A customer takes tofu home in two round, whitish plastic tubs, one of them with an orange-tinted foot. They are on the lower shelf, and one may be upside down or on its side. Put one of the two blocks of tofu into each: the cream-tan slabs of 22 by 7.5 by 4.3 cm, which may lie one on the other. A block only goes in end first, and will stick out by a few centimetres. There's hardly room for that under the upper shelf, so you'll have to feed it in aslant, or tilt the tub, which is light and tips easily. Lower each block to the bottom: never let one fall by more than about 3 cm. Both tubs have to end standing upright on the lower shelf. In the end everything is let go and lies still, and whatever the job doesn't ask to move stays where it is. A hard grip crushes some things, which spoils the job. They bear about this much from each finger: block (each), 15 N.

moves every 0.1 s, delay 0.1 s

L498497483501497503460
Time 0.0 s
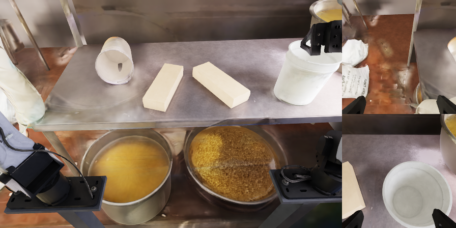C546 R595564374499555583600499502092 L360545372498556583600502500092

L497494466501495506460
L504489445502492511476
L515480433503491516500
L540479436503494519500
L557482445503497520500
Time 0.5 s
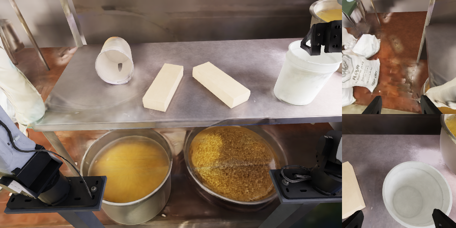C546 R595564374499555583600499502092 L357544353481556581598512514051

L574494467503504518500
L581502483504508517500
L584512501504514514500
L583519509505517512500
L580525517505522511500
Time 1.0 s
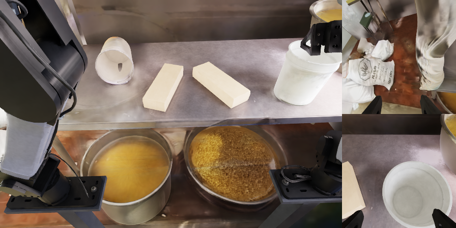C546 R595564374499555583600499502092 L383544340468547582592537514051

L579530521506526510500
L577533525507533510500
L573534524507536510500
L562530525508539512500
L553524525509539515500
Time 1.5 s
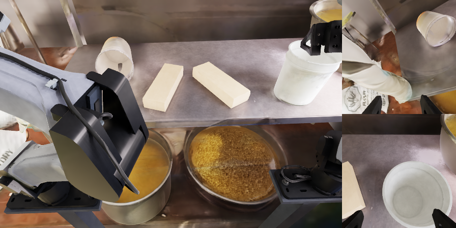C546 R595564374499555583600499502092 L414559347495541591586549483051

L543515527512538517500
L537510529514537519500
L532504536517536522500
L529501543519535524500
L525500552522531525500
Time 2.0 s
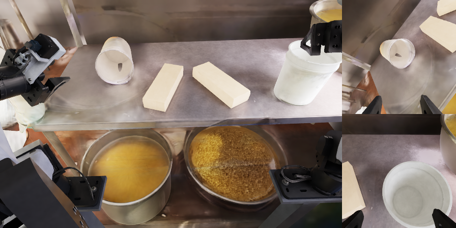C546 R595564374499555583600499502092 L434569357539535585556564448051

L521498558526526526500
L517496560529520527500
L515493560532517526500
L512494558533512525500
L510496557533510524500
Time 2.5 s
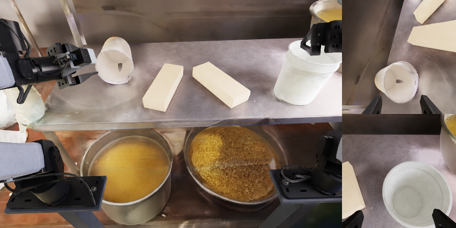C546 R595564374499555583600499502092 L445577377561532572520582447051

L509497555533507523500
L507499555533506521500
L504495551532504520500
L502492547532503518500
L501488539529501516500
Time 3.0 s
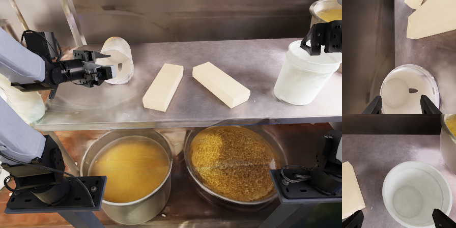C546 R595564374499555583600499502092 L450589394564529571496594466051

L501489533526501513500
L500485524520500509500
L499482517516499506500
L499480512512499504500
L500483509509499503500
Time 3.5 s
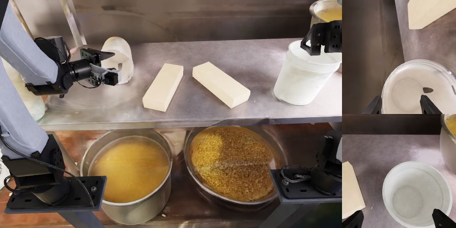C546 R595564374499555583600499502092 L451590402562522575485598484051

L500486508507500503500
L500487508507500502500
L500489507506500502500
L500493504503499501500
L500498501
